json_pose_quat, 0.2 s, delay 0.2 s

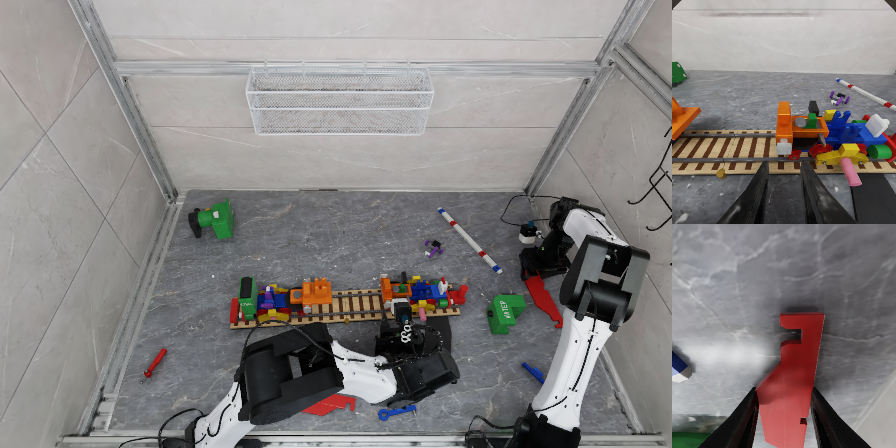R 428 -476 13, 0 0 -100, 10 -99 0, 47. L 271 -69 90, 97 6 -26, 6 -100 0, 31. Camera -120 65 888, 64 -1 -77, 0 -100 1
{"right": {"position": [0.428, -0.476, 0.013], "rotation": [0.001, 0.999, 0.052, 0.000], "gripper": 0.047}, "left": {"position": [0.271, -0.069, 0.090], "rotation": [0.018, -0.792, -0.025, -0.610], "gripper": 0.031}}

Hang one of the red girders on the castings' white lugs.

{"right": {"gripper": 0.036}, "left": {"position": [0.274, -0.064, 0.108], "rotation": [-0.002, -0.806, 0.006, -0.592], "gripper": 0.030}}
